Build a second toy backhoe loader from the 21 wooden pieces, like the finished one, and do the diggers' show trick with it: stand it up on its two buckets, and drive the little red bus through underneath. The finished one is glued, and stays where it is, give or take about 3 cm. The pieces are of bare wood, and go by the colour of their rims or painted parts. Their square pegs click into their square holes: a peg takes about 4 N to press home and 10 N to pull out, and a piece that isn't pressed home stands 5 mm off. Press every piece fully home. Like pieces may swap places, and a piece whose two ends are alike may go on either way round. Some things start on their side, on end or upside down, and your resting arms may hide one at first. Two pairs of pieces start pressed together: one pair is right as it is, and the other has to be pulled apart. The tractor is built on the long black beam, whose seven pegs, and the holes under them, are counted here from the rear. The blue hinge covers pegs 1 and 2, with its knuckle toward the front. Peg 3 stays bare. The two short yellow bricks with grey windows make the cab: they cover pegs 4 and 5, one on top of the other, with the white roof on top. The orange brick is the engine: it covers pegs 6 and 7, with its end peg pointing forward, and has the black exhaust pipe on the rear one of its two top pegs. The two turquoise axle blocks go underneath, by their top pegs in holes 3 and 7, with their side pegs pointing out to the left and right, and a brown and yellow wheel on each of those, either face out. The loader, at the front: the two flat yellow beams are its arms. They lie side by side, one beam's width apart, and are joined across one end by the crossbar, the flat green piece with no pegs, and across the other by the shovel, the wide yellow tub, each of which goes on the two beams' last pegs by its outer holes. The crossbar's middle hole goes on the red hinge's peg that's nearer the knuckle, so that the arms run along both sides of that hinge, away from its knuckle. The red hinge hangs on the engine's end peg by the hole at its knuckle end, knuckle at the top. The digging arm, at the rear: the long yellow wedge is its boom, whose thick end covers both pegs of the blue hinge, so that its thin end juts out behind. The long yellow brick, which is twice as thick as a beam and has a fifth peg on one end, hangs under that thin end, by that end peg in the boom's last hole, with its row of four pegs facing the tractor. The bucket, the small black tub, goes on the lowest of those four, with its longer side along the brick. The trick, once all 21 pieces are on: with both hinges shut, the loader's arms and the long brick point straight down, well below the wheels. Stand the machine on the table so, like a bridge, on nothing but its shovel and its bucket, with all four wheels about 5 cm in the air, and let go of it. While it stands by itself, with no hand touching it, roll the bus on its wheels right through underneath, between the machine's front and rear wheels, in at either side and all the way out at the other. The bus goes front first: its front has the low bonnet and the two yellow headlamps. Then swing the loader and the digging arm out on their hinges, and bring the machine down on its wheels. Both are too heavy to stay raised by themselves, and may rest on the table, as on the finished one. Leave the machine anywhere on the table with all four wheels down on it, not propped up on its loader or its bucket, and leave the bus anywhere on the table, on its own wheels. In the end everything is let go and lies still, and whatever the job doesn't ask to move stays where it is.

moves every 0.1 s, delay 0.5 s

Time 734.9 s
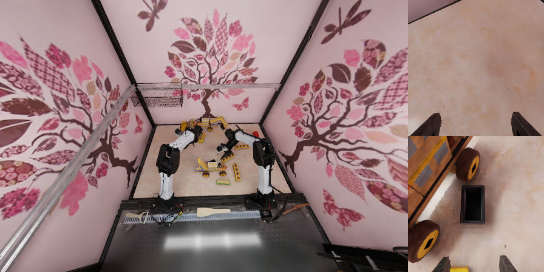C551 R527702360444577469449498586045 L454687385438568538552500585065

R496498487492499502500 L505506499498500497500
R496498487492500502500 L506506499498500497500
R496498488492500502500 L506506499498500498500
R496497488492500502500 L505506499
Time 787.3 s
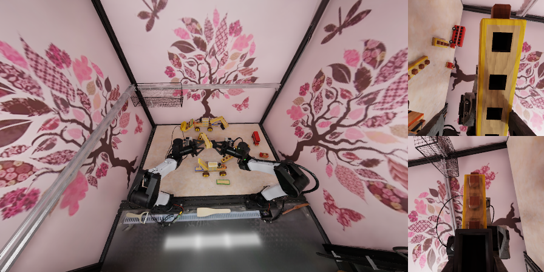C551 R517663368409500541493599485031 L499665364588511546503402517058

R489502484500491500490 L511489500502503499500
R489502484499491500490 L512489499502503499500
R489502484499491500490 L512489499502503499500
R489502484499491500490 L512489500502503499500
R489502484499491500490 L511489500502503499500
R489502484499491500490 L512489499502503499500
R489502484499491500490 L512489499502503499500
R490502485500491500490 L511489500502503499500
R490502485500492500490 L512489500502503499500
R490502485500492500490 L511489499502503499500
R490502485500492500490 L512489500502503499500
R490502485500491500490 L512489500502503499500
R490502485500491500490 L511489500501503499500
R490502485500492500490 L512489499502503499500
R490502485500492500490 L512489499502503499500
R490502485500492500490 L511489500501503499500
R490502485500492499490 L511489500501503499500
R490502485500492500490 L511489499502503499500
R490502485500491500490 L512489499502503499500
R490502485500492499490 L512489499501503499500
R490502485500492499490 L511489499501503499500
R490502485500492500490 L511489500502503499500
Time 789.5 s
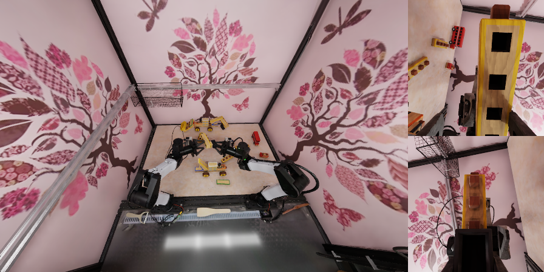C551 R517663368409500541493599484031 L499665364588511546503402517058

R490502485500492500490 L512489499502503499500
R490502485500492499490 L511489499502503499500
R490502485500492500490 L511489499501503499500
R490502485500492499490 L512489499502503499500
R490502485500492500490 L512489499501503499500
R490502485500491500490 L511489499501503499500
R490502485500492499490 L511489500502503499500
R490502485500492499490 L512489499501503499500
R490502485500492499490 L512489499501503499500
R490502485500492499490 L511489499502503499500
R490502485500492499490 L511489499501503499500
R490502485500492499490 L511489500501503499500
R490502485500492499490 L511489499502503499500
R490502485500492500490 L512489499502503499500
R490502485500492499490 L512489499501503499500
R490502485500492499490 L511489500501503499500
R490502485500492499490 L511489500501503499500
R490502485500492500490 L512489499502503499500
R490502485500492500490 L511489499501503499500
R490502485500491499490 L511489499501503499500
R490502485500492499490 L512489499502503499500
R490502485500492499490 L512489499501503499500
R490502485500492499490 L511489499501503499500
R490502485500491499490 L512489503502504498500
R490502485500492499490 L513489506502505498500
R490502485500492500490 L516488508502506498500
R489502484500491499490 L517488509502507498500
R488502482500489499490 L518488508502508498500
R487502480500488499490 L518488508502508498500
R485502478500487499490 L518487506502507498500
R484502476500486499490 L517487505503506498500
R483502474501485499490 L516487504503506499500
R482502474501484499490 L516487504503506499500
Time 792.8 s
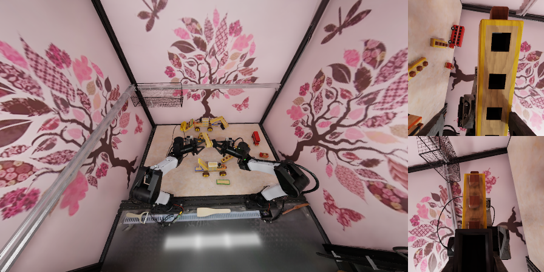C551 R518663370411500545492598484031 L501665367590510543503402517058

R482502473501484499490 L516487503503505499500
R481503472500483499490 L515488501503504499500
R480504471500483498490 L514489501503504499500
R480504471500483498490 L514489501503504499500
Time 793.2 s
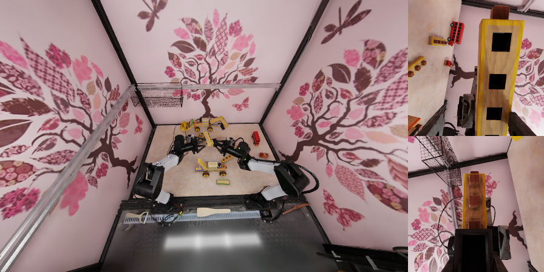C551 R520663371412500548492598484031 L502665368591510540503402518058

R480504471500483498490 L514489501502503499500
R480504471500483498490 L514489500503503499500
R480504471500483498490 L514489500503503499500
R480504471500483498490 L514489500503503499500
